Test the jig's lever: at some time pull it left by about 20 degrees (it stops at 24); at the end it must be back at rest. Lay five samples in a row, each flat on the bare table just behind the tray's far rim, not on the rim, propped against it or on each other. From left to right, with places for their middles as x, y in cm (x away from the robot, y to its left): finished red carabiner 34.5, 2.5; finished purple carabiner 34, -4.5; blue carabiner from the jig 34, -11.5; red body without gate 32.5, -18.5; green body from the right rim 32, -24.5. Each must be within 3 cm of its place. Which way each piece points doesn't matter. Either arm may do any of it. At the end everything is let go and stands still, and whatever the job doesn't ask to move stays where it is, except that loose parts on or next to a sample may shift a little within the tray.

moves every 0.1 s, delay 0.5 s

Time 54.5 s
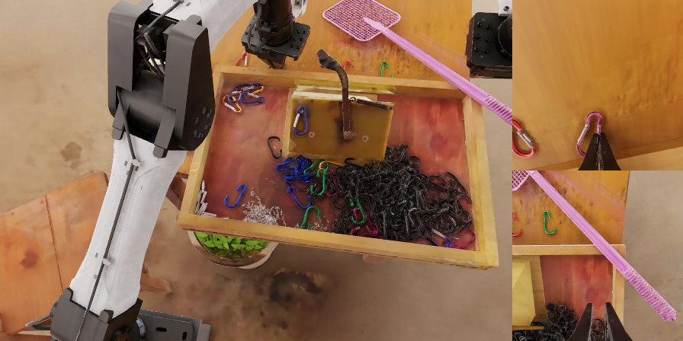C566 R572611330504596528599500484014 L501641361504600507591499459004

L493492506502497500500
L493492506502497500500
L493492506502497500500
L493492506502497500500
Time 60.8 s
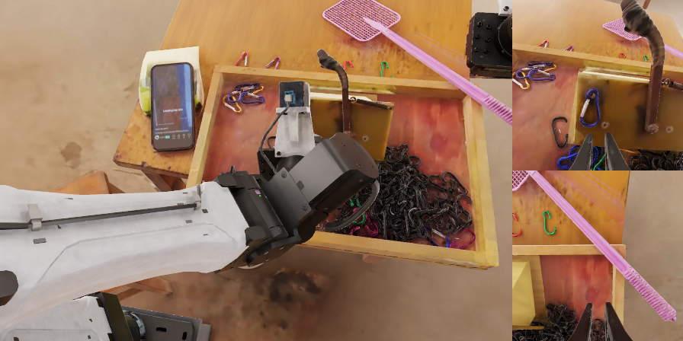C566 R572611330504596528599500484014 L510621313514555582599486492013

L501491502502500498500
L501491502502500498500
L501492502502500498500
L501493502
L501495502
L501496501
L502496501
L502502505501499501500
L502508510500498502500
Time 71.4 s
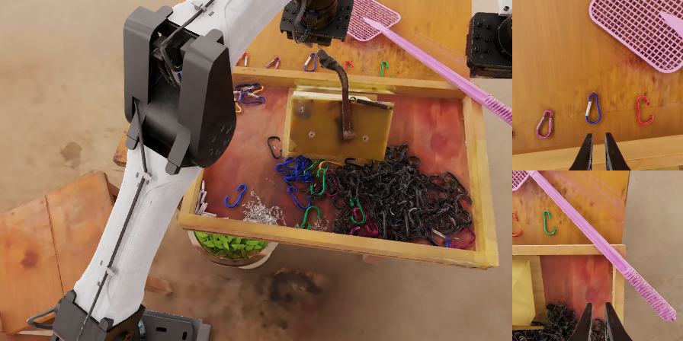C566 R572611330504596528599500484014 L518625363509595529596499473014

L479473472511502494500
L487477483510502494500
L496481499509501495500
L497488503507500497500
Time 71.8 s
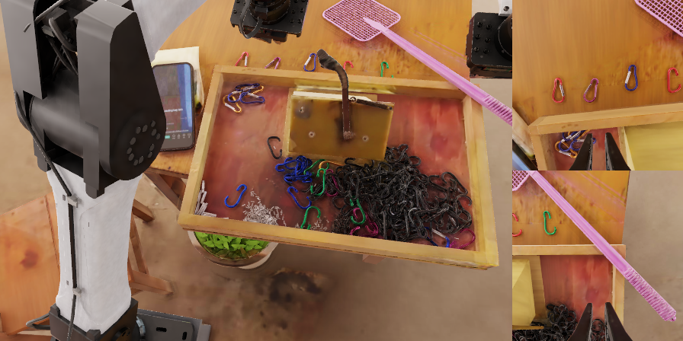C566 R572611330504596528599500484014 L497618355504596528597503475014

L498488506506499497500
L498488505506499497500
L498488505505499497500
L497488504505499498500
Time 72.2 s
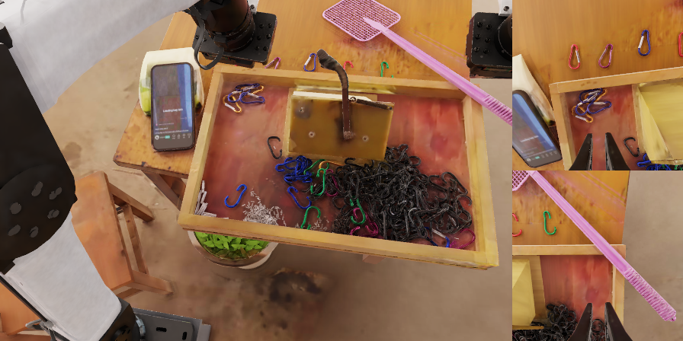C566 R572611330504596528599500484014 L488614342507595531596502473014

L497487504505499498500
L497487504505499498500
L497487504505499497500
L497487504505499497500
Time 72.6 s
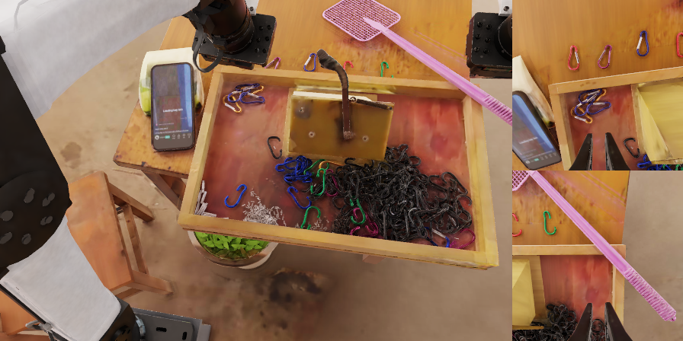C566 R572611330504596528599500484014 L489614342508594532596501473014

L497488503504499498500
L498489503504499498500
L498490503503499498500
L498490503503499498500
L498491503503499498500
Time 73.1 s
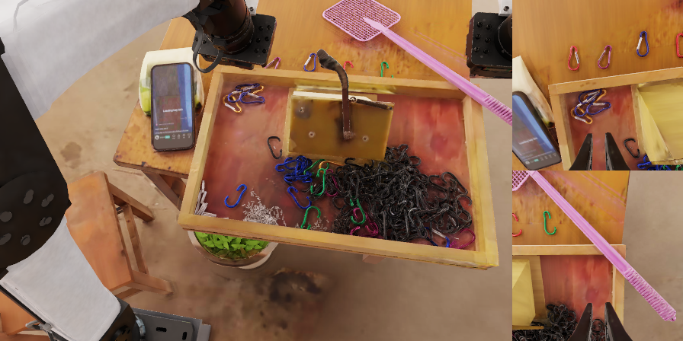C566 R572611330504596528599500484014 L488614343508594533596501473014

L498490503503499498500
L498490503503499498500
L498490503503499498500
L498490503503499498500
L498490503503499498500
L498491503503500499500
L499492502503500499500
L500496502
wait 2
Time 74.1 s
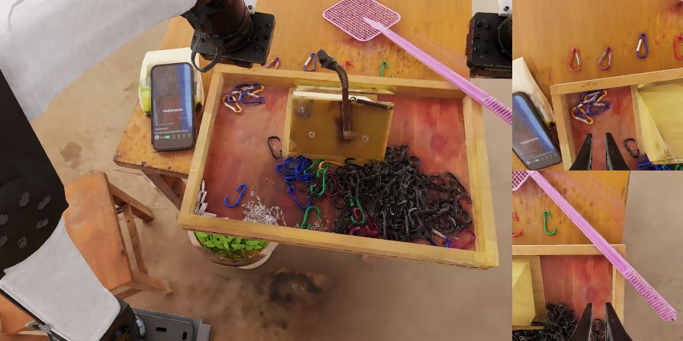C566 R572611330504596528599500484014 L488613343509594534596501473014

hold
hold
hold
hold
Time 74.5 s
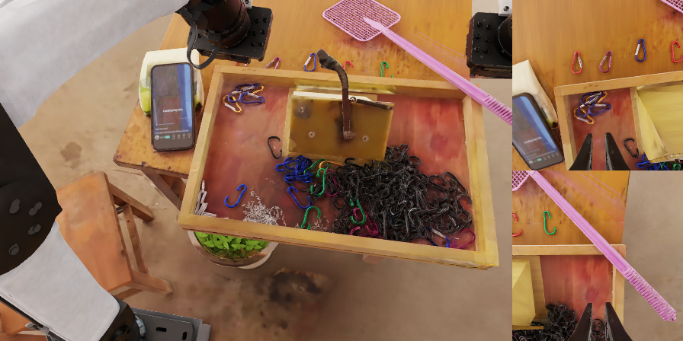C566 R572611330504596528599500484014 L488611343509593536596500474014

hold
hold
hold
hold
hold
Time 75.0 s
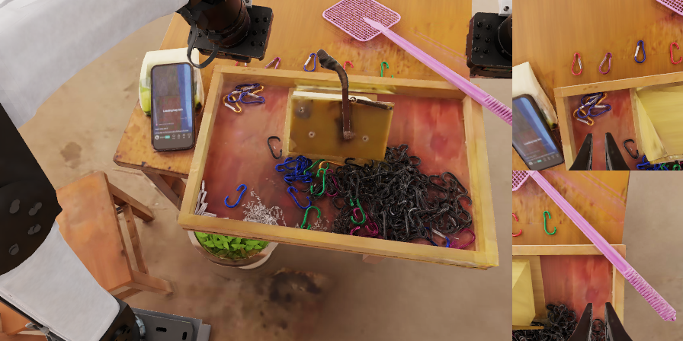C566 R572611330504596528599500484014 L488611344510593536596500473014

hold
hold
hold
hold
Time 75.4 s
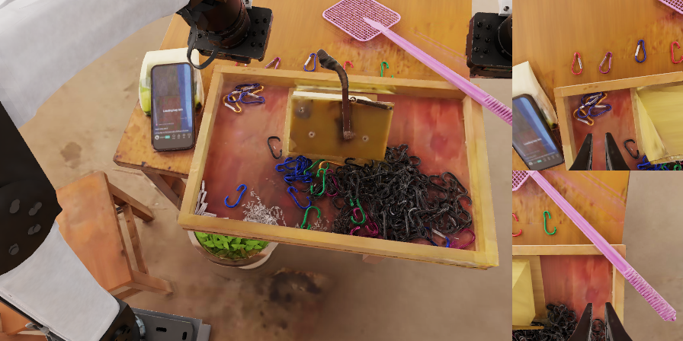C566 R572611330504596528599500484014 L488611344510593536596500473014

done
